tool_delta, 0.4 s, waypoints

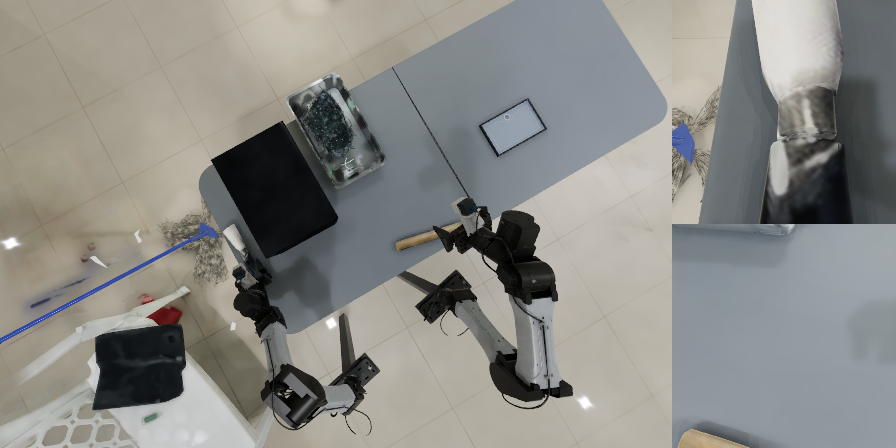R 331 706 50, -36 78 51, 82 1 57, 94. L -309 947 -107, -42 55 72, 87 2 50, 66. Camera 960, 1 100 5, 100 -1 0

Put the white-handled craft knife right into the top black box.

R500500500500500500501 L499507506499501498458
